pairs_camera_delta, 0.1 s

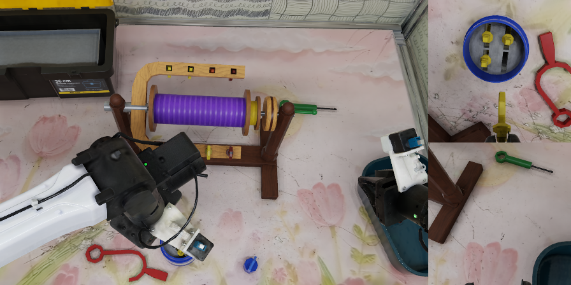R 281 66 722, -34 -28 90, 93 -27 26, 30. L -100 135 698, 4 40 91, -57 76 -31, 6. Camera 843, 4 -43 -90

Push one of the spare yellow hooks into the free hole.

R: position x=-41 y=-8 z=-16 rotation rx=+7.6 ry=-7.0 rz=-3.5 grip=+1 | L: position x=+5 y=-9 z=-15 rotation rx=-3.6 ry=+11.2 rz=-4.4 grip=-6
